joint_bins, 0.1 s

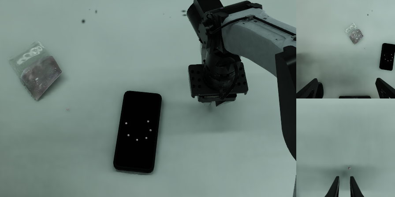R joints 16 110 73 -54 0 15, 326 -134 25, -2 0 -100, 1 -100 0, 19. L joints 13 76 97 -85 5 12, 267 273 306, 45 1 -89, -1 -100 -2, 95. Camera -83 17 823, 47 -3 -88, -6 -100 0

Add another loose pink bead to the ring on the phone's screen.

127 128 133 123 128 127 54 128 128 128 128 128 128 255
